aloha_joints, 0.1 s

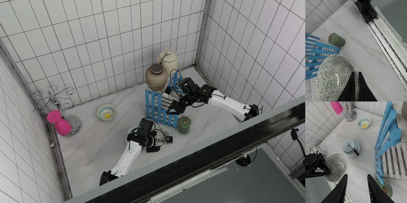R joints 29 78 79 -51 -22 -1, 278 -75 272, 33 62 -72, 67 -69 -28, 45. L joints -47 69 57 -46 23 66, 154 41 192, 4 -63 -78, -87 36 -34, 7. Camera -384 341 1333, 56 -26 -79, -43 -90 0
[-0.813, 1.201, 0.990, -0.798, 0.407, 1.156, 0.08, 0.507, 1.362, 1.372, -0.893, -0.389, -0.025, 0.49]

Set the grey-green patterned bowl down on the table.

[-0.836, 1.271, 1.047, -0.783, 0.422, 1.214, 0.00, 0.497, 1.384, 1.329, -0.963, -0.473, -0.091, 0.48]
